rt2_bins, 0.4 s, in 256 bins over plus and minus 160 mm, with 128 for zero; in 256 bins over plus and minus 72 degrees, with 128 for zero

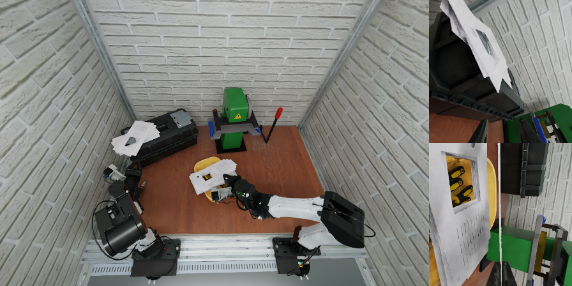R 278 2 151, 81 45 -38, 34 17 93, 2. L 335 424 183, 100 -1 -1, 1 -44 90, 31. Camera -105 83 900, 62 -3 -79, -2 -100 3

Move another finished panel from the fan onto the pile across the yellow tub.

0 128 128 128 128 128 128 254 130 127 128 128 128 128 171
